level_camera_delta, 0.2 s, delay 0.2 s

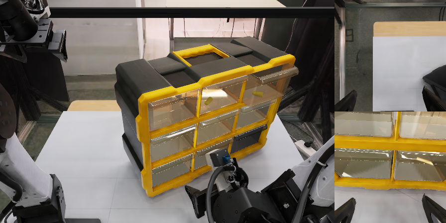R 94 491 362, -45 36 82, 87 -2 49, 92. L -293 250 533, 2 88 47, 100 -1 -1, 92. Camera 553, 0 61 79, 100 0 0

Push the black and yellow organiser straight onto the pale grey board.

R489497520501501502500
